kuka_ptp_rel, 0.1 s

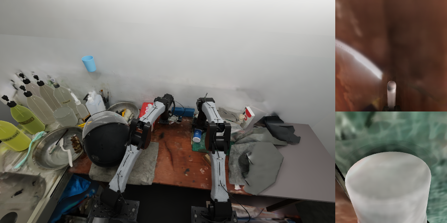R joints 6 148 136 -85 -2 20, 460 -179 30, -14 3 -99, -26 -97 1, 48. L joints -19 156 146 -68 2 76, 531 38 14, 19 -10 -98, -98 9 -20, 7. Camera -119 0 837, 68 3 -73, 8 -100 3

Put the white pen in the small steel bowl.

R: GRIP(6.0)
L: PTP_REL {A1 -0.14, A2 -1.60, A3 -0.61, A4 -0.05, A5 -0.12, A6 -0.44}
L: GRIP(0.0)
